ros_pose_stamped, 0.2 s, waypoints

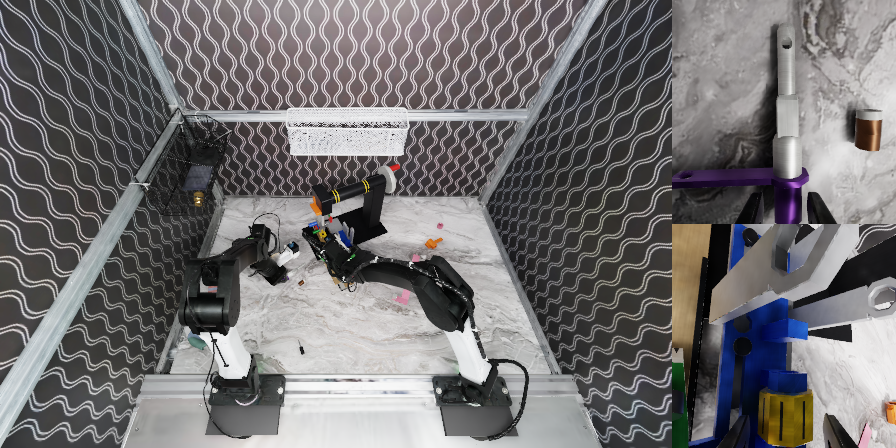R 401 1 75, 74 -20 -65, 35 -70 62, 44. L 339 254 31, 15 -27 -95, -71 -70 8, 28. Camera -125 62 900, 63 0 -78, 0 -100 0
right_pose: {position: {x: 0.4014, y: 0.0011, z: 0.0748}, orientation: {x: 0.855, y: 0.302, z: 0.347, w: 0.239}}
right_gripper: {position: 0.0440}
left_pose: {position: {x: 0.3392, y: 0.2539, z: 0.0307}, orientation: {x: 0.914, y: -0.376, z: 0.122, w: 0.095}}
left_gripper: {position: 0.0276}

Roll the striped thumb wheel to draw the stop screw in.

right_pose: {position: {x: 0.4026, y: 0.0151, z: 0.0883}, orientation: {x: 0.878, y: 0.280, z: 0.354, w: 0.157}}
right_gripper: {position: 0.0443}
left_pose: {position: {x: 0.3356, y: 0.2537, z: 0.0231}, orientation: {x: 0.918, y: -0.368, z: 0.116, w: 0.093}}
left_gripper: {position: 0.0281}
